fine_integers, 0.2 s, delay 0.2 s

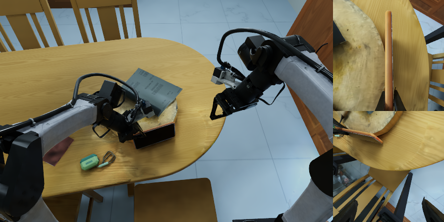R 329 -169 201, -5 41 -91, 46 -80 -38, 91. L 328 94 77, -1 -61 -79, -91 -32 26, 10. Camera 8 18 709, 55 -2 -83, -4 -100 0
32900,-16901,20126,-26390,-6616,-768,9148,32752,9390,7654,21317,-13897,4639,1019

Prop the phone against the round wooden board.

32898,-16901,20134,-26395,-6594,-783,9176,32770,9500,6395,21503,-13989,4741,0
